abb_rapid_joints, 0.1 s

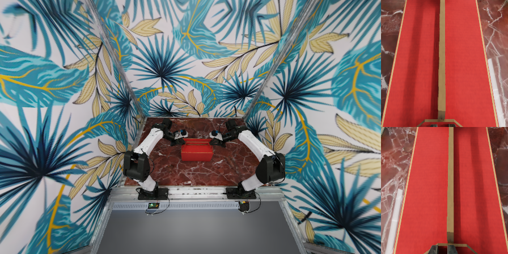R joints 13 91 76 -59 -49 -69, 289 -105 208, -1 78 -62, 100 0 -3, 9. L joints -13 94 79 -61 50 70, 297 99 205, -3 -77 -64, -100 2 3, 9. Camera -105 62 890, 63 -2 -78, -1 -100 2
T_ROB_R: MoveAbsJ [13.3,90.6,76.0,-59.4,-49.3,-68.7], vmax, fine, tool0;
T_ROB_R: g_MoveTo 8.6;
T_ROB_L: MoveAbsJ [-13.4,93.7,79.5,-61.1,49.6,70.3], vmax, fine, tool0;
T_ROB_L: g_MoveTo 9.1;

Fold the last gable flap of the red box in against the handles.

T_ROB_R: MoveAbsJ [14.6,90.3,75.3,-55.5,-46.7,-65.4], vmax, fine, tool0;
T_ROB_R: g_MoveTo 9.0;
T_ROB_L: MoveAbsJ [-14.4,93.5,78.9,-58.8,48.5,69.4], vmax, fine, tool0;
T_ROB_L: g_MoveTo 8.4;
